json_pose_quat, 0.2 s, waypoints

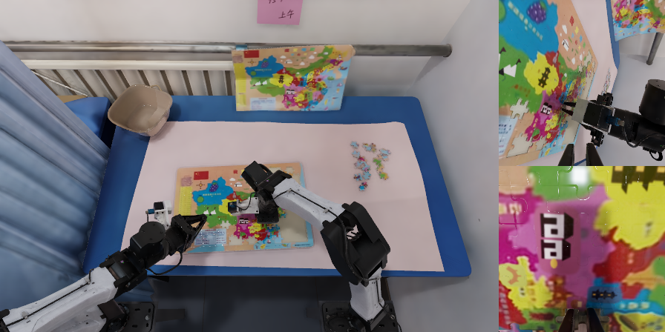R 296 -75 17, -1 13 -99, 100 4 -1, 11. L 251 99 124, 63 -64 -44, 31 -32 90, 11. Camera 24 -48 904, 45 1 -89, 0 -100 -2
{"right": {"position": [0.296, -0.075, 0.017], "rotation": [0.050, -0.690, -0.720, -0.043], "gripper": 0.011}, "left": {"position": [0.251, 0.099, 0.124], "rotation": [0.489, 0.786, 0.320, 0.201], "gripper": 0.011}}

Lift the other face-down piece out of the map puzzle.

{"right": {"position": [0.297, -0.075, 0.022], "rotation": [0.049, -0.690, -0.720, -0.049]}}
